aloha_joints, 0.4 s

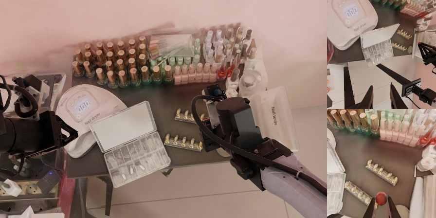R joints 21 80 41 -8 3 4, 351 -106 111, 67 20 -72, 27 -96 -2, 16. L joints 13 84 84 -80 32 5, 289 209 243, 28 -47 -83, 3 -86 50, 23. Camera 42 36 823, 45 -4 -89, -9 -100 0
[0.235, 1.464, 1.469, -1.396, 0.566, 0.083, 0.25, 0.359, 1.400, 0.724, -0.131, 0.050, 0.077, 0.17]

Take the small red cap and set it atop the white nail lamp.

[0.237, 1.523, 1.376, -1.338, 0.769, 0.071, 0.23, 0.320, 1.416, 0.736, -0.075, -0.333, -0.197, 0.11]
